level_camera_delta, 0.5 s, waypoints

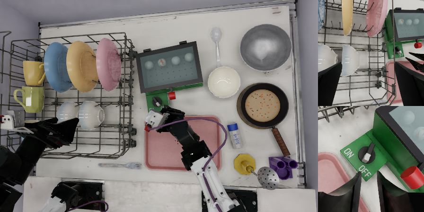R -135 792 49, -67 44 59, 52 -28 81, 26. L -407 570 8, 17 51 85, 96 -29 -2, 89. Camera 876, -19 98 8, 98 19 0

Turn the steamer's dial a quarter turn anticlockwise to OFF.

R486514514498526515501 L500500500
